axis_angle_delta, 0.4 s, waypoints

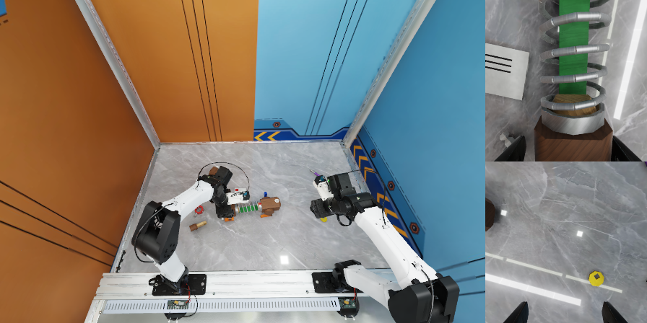R 248 -253 141, 40 11 -91, 26 -97 0, 64. L 285 120 62, 6 -27 -96, -99 -14 -2, 71. Camera -113 53 892, 63 0 -78, -1 -100 -2

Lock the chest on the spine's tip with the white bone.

right rotation: 1.00 0.07 -0.05 0.1; gripper: 6.4
left position: -0.3 0.1 -1.3; rotation: 0.57 0.76 -0.31 1.7; gripper: 2.9
